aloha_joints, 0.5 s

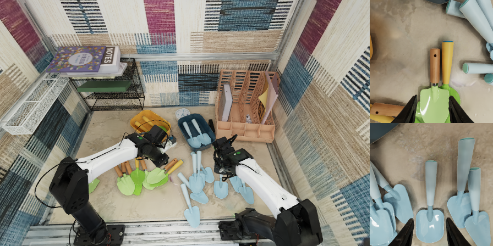R joints 22 68 49 -54 11 31, 236 -245 106, 32 -8 -94, -19 -98 1, 42. L joints -40 99 76 -47 3 10, 294 43 105, 21 -27 -94, -77 -63 1, 42. Camera -120 -60 882, 64 -1 -77, -3 -100 -1
[-0.700, 1.729, 1.319, -0.812, 0.060, 0.180, 0.46, 0.383, 1.179, 0.854, -0.949, 0.196, 0.541, 0.45]

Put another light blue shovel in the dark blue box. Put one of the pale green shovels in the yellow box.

[-0.718, 1.898, 1.310, -0.637, 0.034, 0.142, 0.40, 0.308, 1.333, 0.733, -0.618, 0.166, 0.483, 0.47]
